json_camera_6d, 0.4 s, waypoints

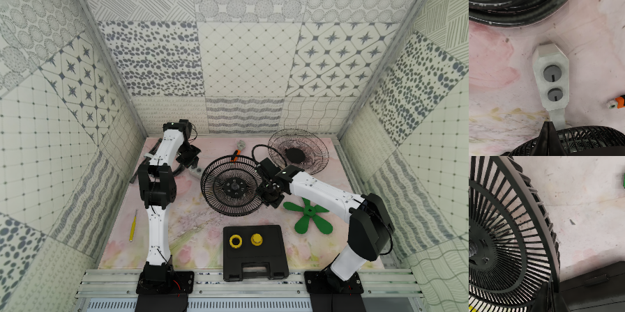R 117 185 839, -21 49 85, 76 62 -17, 4. L -188 47 961, 18 60 78, 62 -68 39, 0. Camera 875, 1 -63 -78
{"right": {"position": [0.117, 0.185, 0.839], "rotation": [0.610, -0.611, 0.505, 0.764, 0.621, -0.172], "gripper": 0.004}, "left": {"position": [-0.188, 0.047, 0.961], "rotation": [-0.764, -0.413, 0.496, 0.620, -0.684, 0.386], "gripper": 0.000}}

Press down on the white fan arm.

{"right": {"position": [0.117, 0.185, 0.839], "rotation": [0.612, -0.610, 0.503, 0.763, 0.623, -0.174], "gripper": 0.000}, "left": {"position": [-0.190, 0.055, 0.992], "rotation": [-0.755, -0.416, 0.507, 0.628, -0.681, 0.376], "gripper": 0.000}}
